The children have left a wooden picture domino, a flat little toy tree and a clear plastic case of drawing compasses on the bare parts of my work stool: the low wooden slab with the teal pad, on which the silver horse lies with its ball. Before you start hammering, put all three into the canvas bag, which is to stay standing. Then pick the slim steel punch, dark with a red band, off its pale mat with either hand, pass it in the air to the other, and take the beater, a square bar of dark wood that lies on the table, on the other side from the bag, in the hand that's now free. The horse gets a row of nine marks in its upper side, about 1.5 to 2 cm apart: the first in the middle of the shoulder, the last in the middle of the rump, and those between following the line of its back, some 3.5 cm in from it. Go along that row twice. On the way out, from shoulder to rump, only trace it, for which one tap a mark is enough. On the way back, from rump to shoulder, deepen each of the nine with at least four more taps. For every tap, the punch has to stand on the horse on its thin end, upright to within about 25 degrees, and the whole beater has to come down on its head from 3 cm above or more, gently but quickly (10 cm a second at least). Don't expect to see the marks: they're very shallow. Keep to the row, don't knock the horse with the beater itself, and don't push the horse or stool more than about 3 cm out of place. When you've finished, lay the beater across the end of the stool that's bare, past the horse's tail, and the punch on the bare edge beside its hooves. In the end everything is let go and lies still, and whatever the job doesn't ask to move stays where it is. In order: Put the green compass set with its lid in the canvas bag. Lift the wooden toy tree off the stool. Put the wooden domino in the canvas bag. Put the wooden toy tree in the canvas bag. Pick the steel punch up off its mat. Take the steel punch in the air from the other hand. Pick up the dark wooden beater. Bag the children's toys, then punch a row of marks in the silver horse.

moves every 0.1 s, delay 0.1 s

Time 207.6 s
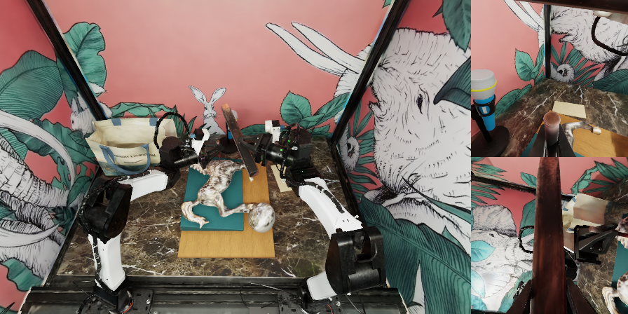C550 R502643377410504543512598517031 L488671399591505540540498409009

R512528464508491487490
R511529461510490487490
R509528465507491489490
R506530462508490488490
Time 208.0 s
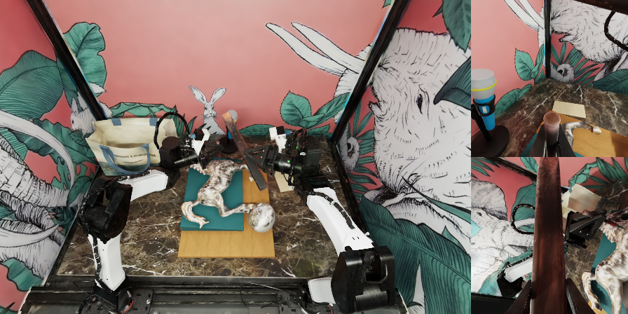C550 R506647368408509539523592532031 L488671399591505540540498409009

R503533459510489487490
R502532467505491490490
R497535465506489489490
R492537465508487488490
